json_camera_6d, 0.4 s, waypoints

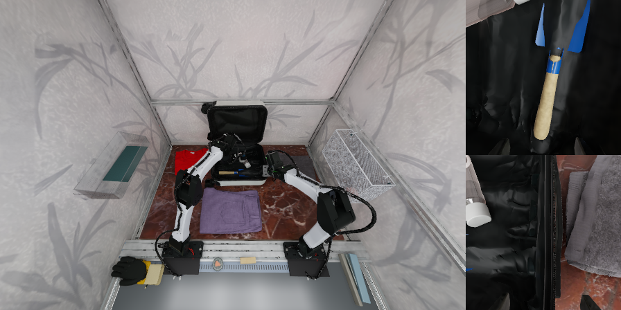R 218 91 917, -2 3 100, 100 -4 2, 53. L -23 67 924, 16 43 89, 19 87 -45, 47. Camera 892, -1 -64 -77
{"right": {"position": [0.218, 0.091, 0.917], "rotation": [-0.044, -0.999, 0.029, 0.999, -0.043, 0.019], "gripper": 0.053}, "left": {"position": [-0.023, 0.067, 0.924], "rotation": [0.968, -0.244, -0.052, 0.195, 0.871, -0.451], "gripper": 0.047}}

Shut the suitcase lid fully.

{"right": {"position": [0.218, 0.093, 0.917], "rotation": [-0.043, -0.999, 0.029, 0.999, -0.043, 0.018], "gripper": 0.053}, "left": {"position": [-0.044, 0.029, 0.921], "rotation": [0.806, -0.585, -0.094, 0.486, 0.743, -0.459], "gripper": 0.056}}
